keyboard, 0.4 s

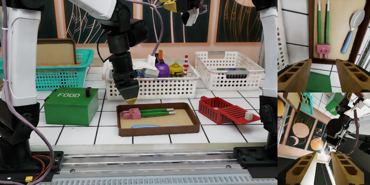R 78 69 892, -93 30 -19, 31 40 -87, 32. L -29 332 800, 17 98 3, 19 -1 -98, 54. Camera 403, 0 37 93, 100 0 0

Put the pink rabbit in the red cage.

L> d8 f23 w1 i1
